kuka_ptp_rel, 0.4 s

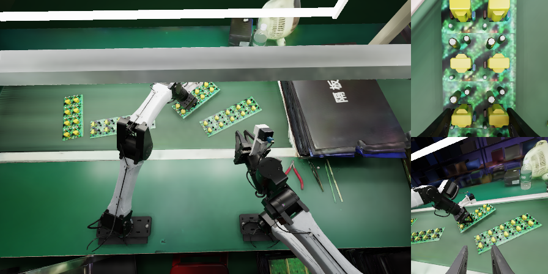R joints 32 34 27 -4 17 20, 267 -162 256, 95 25 -18, 20 -94 -29, 29. L joints -21 150 138 -55 11 26, 545 24 40, 30 -31 -90, -76 -64 -3, 66. Camera 0 -38 859, 40 -1 -92, -2 -100 0

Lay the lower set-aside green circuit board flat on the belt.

R: GRIP(30.1)
L: PTP_REL {A1 -0.01, A2 0.00, A3 -0.04, A4 0.12, A5 -0.07, A6 0.02}
L: GRIP(25.1)
